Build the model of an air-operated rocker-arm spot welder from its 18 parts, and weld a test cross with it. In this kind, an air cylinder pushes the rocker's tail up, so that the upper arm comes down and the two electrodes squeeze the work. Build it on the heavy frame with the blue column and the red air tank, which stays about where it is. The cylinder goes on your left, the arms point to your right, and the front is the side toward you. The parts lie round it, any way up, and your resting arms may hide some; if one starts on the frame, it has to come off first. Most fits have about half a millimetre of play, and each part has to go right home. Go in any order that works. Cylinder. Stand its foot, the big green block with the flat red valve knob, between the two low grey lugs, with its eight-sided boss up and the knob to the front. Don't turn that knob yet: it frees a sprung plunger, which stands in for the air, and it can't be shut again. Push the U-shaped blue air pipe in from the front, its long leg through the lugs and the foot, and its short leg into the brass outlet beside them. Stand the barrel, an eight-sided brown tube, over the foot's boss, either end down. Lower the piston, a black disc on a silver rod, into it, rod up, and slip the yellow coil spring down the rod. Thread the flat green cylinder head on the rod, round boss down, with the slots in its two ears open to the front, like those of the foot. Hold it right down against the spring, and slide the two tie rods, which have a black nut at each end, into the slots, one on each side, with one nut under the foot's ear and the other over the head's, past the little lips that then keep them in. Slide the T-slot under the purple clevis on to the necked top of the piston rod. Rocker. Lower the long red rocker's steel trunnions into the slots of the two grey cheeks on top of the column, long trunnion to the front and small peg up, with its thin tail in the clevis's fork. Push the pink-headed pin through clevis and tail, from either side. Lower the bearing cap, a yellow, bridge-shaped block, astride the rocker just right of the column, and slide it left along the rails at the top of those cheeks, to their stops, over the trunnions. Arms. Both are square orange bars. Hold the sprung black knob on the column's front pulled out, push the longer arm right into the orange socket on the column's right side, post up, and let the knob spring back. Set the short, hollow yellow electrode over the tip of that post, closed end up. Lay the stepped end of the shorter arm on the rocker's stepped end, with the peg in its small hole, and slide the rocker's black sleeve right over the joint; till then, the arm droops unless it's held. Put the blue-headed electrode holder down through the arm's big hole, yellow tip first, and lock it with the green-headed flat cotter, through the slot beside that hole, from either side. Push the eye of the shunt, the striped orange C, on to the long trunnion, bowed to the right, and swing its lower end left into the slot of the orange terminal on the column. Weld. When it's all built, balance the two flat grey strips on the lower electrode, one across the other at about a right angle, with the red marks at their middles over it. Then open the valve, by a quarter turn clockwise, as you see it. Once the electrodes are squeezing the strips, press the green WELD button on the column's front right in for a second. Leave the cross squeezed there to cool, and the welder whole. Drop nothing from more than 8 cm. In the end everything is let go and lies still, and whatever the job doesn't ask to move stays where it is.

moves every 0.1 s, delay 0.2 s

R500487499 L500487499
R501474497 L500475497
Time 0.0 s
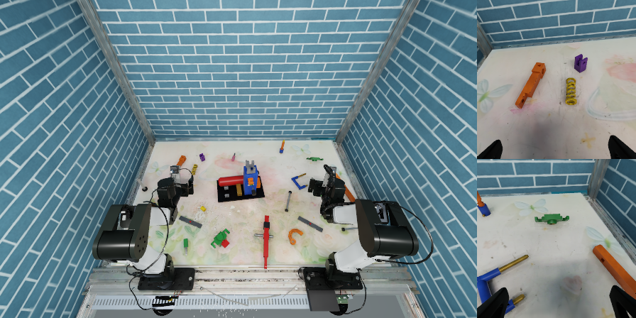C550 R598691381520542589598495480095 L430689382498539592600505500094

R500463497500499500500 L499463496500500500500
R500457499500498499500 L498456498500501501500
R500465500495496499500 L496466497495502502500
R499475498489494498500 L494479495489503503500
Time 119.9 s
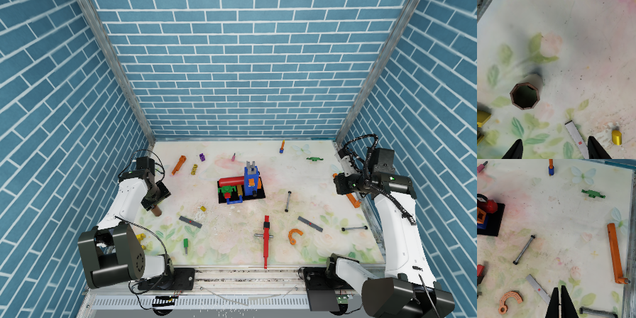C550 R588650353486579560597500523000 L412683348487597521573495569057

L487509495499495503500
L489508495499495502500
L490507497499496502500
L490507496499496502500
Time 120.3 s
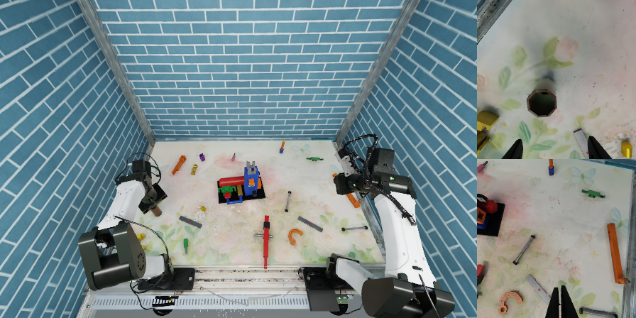C550 R588650353486579560597500523000 L409686347485597520570496572057

L491507496499497502500
L491508495498497502500
L493505497499497502500
L494503499499498502500
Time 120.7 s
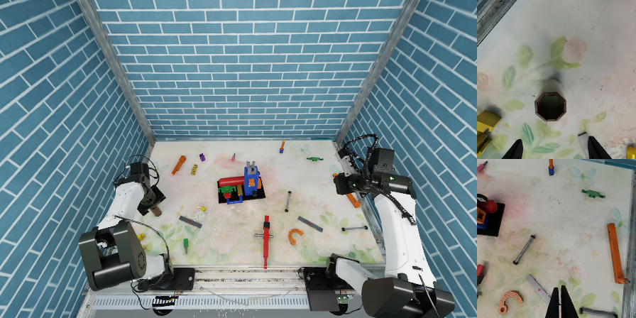C550 R588650353486579560597500523000 L408688345484597519567496574057

L495502500
L496502500
L496502500
L496502500
L496502500
L497502499
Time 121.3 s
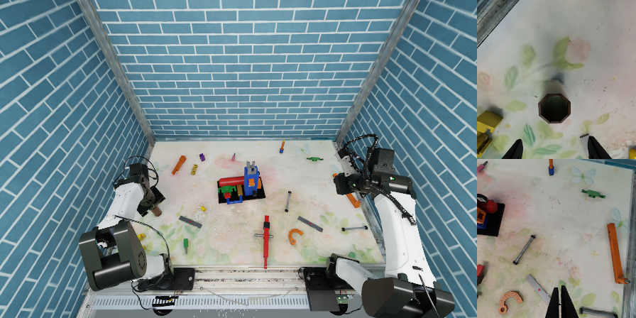C550 R588650353486579560597500523000 L407688345484597519567497575057

L498502499
L499502499
L500502500
hold
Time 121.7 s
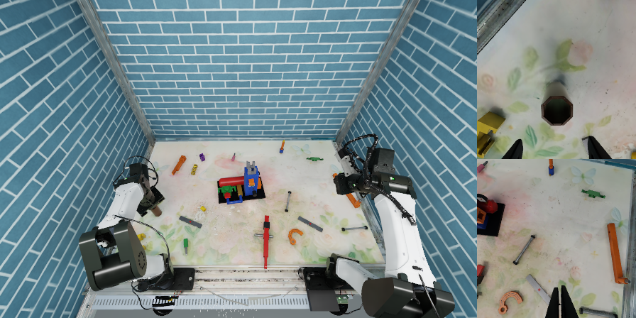C550 R588650353486579560597500523000 L406688345482597518566498575057

hold
hold
hold
L498506503
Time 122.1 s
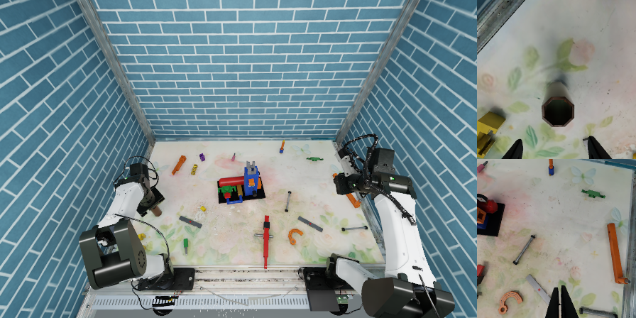C550 R588650353486579560597500523000 L406689345482597518566499575057

L496513505500501501500
L494520507
L494522507
L495514507
L495511508
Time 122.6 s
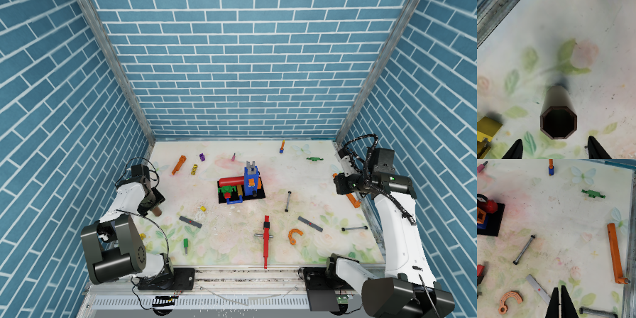C550 R588650353486579560597500523000 L405693346482597516566499576057

L496510507
L496512505
L498509503
L498507503
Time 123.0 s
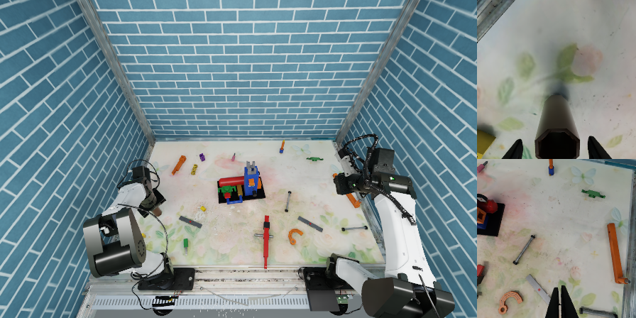C550 R588650353486579560597500523000 L404697347482597517565499576057

L498506503
L498509502
L498507501
L498507501
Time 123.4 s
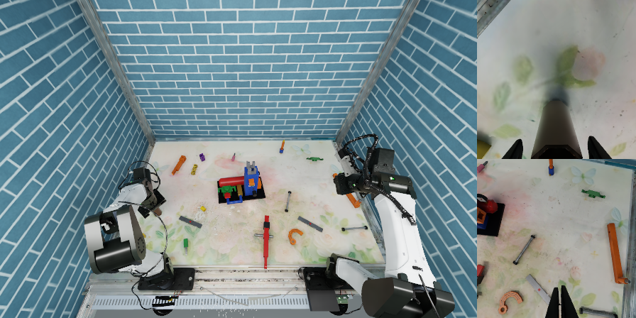C550 R588650353486579560597500523000 L403700348481597518565499576057

L498506502
L499505501
L500504501
L500502500
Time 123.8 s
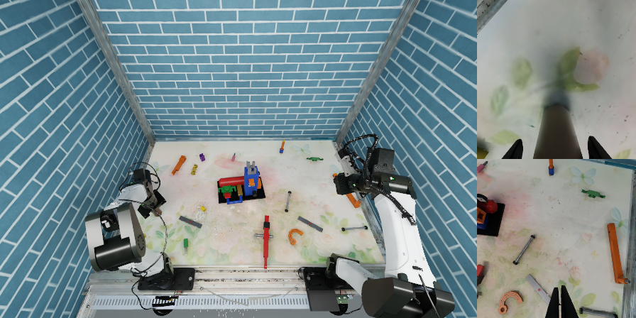C550 R588650353486579560597500523000 L403702348481597518565499576057

hold
L501502499
L501502499
hold
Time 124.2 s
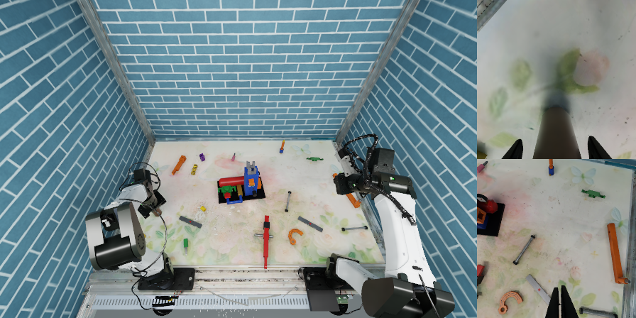C550 R588650353486579560597500523000 L402702349481597518566499575057

hold
L500500500499501500460
L500500500499501500460
L500500500499500500461
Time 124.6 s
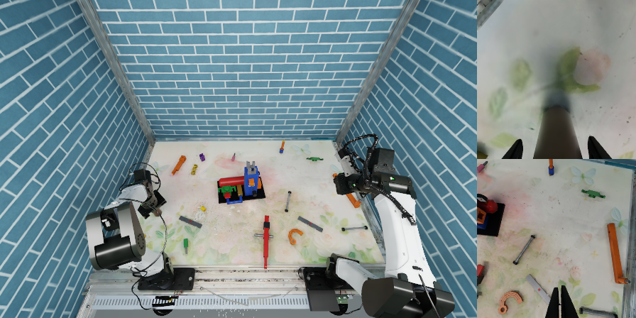C550 R588650353486579560597500523000 L403702349481597518566499575048

L500500500500500500467
L500499500500500500467
L500499500500500500467
hold
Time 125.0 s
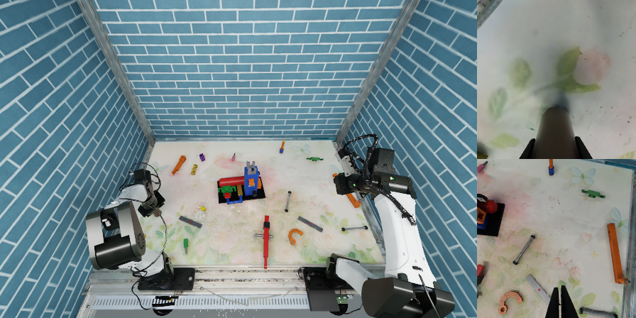C550 R588650353486579560597500523000 L403702348481597518567499574034

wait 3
L501498497498500500490
L502496494497500499490
L503492494497500499490
L502489495
L502484497499500500490
L502481500500499500490
L507476503499500500490
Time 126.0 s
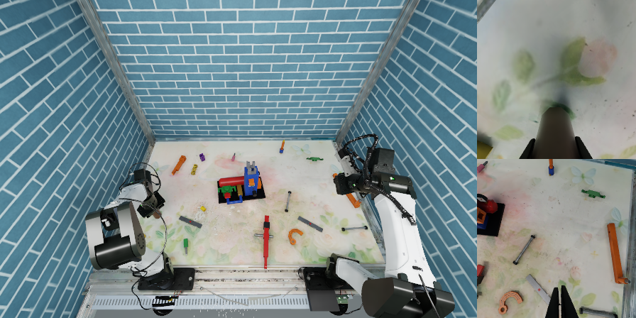C550 R588650353486579560597500523000 L403702346483598513567502574034

L511474505499502500490
L523473510498505500490
L532475513496508500490
L533479512495509500490
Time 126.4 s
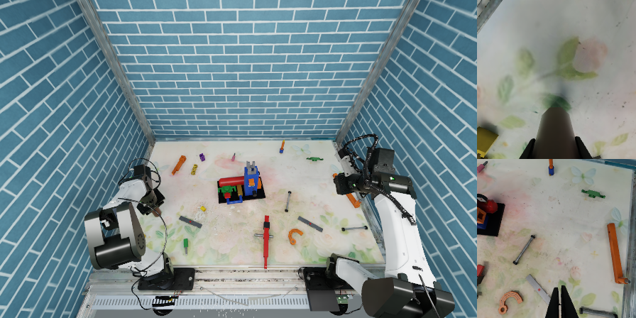C550 R588650353486579560597500523000 L406696348484598511569503572034

L533483510494509500490
L534485507493509501490
L534485507494508501490
L536483507495509501490
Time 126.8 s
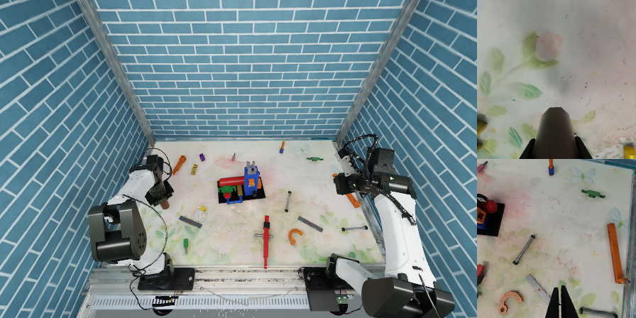C550 R588650353486579560597500523000 L416690353485598510577505564034

L536484506495509502490
L535485504495509502490
L536486507497508502490
L535488509499507501490
